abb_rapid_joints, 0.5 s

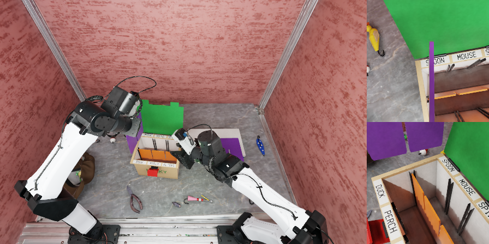R joints 39 65 56 -17 -18 -8, 255 -31 266, 47 76 -44, 85 -53 0, 35. L joints -35 94 121 -85 -15 -14, 314 133 342, 57 -9 -82, -27 -96 -8, 3. Camera -117 -56 892, 63 0 -77, 0 -100 1
T_ROB_R: MoveAbsJ [39.1,65.1,55.7,-17.3,-17.6,-7.6], vmax, fine, tool0;
T_ROB_R: g_MoveTo 35.3;
T_ROB_L: MoveAbsJ [-34.6,93.8,120.9,-84.5,-15.3,-13.8], vmax, fine, tool0;
T_ROB_L: g_MoveTo 3.0;

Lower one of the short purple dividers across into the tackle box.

T_ROB_R: g_MoveTo 35.1;
T_ROB_L: MoveAbsJ [-40.7,98.2,118.9,-81.1,-19.3,-29.9], vmax, fine, tool0;
T_ROB_L: g_MoveTo 0.0;
